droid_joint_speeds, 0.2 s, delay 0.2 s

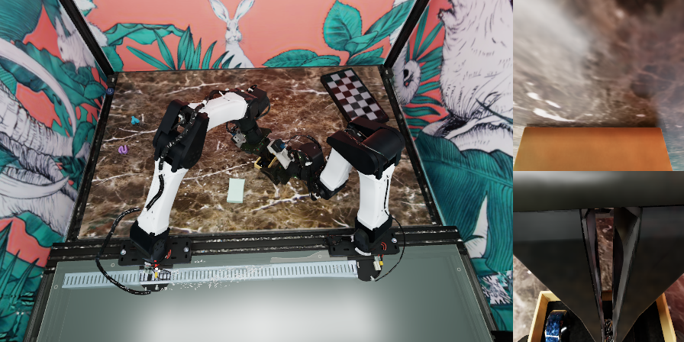R joints 36 113 21 65 -16 -7, 286 -46 19, 55 71 -45, 79 -61 0, 75. L joints -38 133 103 -59 29 -91, 300 -34 27, -29 -40 -87, 80 -60 0, 8. Camera -182 27 844, 47 -3 -88, -5 -100 1

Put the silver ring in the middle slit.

[0.00, 0.00, 0.00, 0.00, 0.00, 0.00, 0.24, 0.00, -0.06, 0.02, -0.05, 0.01, 0.00, 0.77]
